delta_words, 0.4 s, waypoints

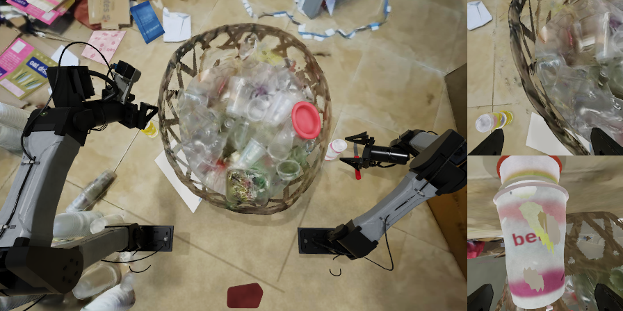R 435 842 245, -83 47 29, -38 -10 -92, 92. L -257 562 296, 39 74 55, 86 -8 -50, 82. Camera 964, -1 97 25, 100 1 0

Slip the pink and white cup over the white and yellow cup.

R right 47 up 36 near 9 tipaway 3 ccw 1 tipright 3 open 1 L right 0 tipaway 0 open 1
